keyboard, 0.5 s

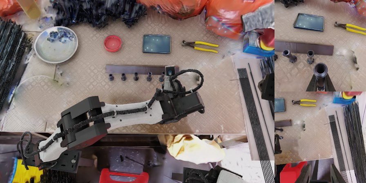R 373 550 217, 6 89 46, 99 1 -15, 33. L 137 767 312, 8 57 82, 99 -15 1, 13. Camera 853, 1 94 34, 100 -1 0

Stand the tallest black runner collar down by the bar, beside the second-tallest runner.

L> d24 f10 w22 i7 q2 j4 x13
